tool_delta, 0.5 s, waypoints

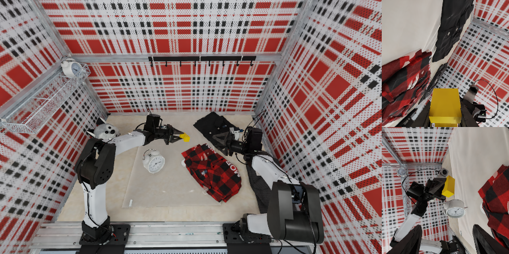R 124 598 412, -84 27 48, 25 96 -10, 63. L -59 660 496, 89 41 22, 26 -82 50, 29. Camera 793, 0 76 65, 100 1 0

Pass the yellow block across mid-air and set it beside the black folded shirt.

R488464517518484518499 L444558495471485523472
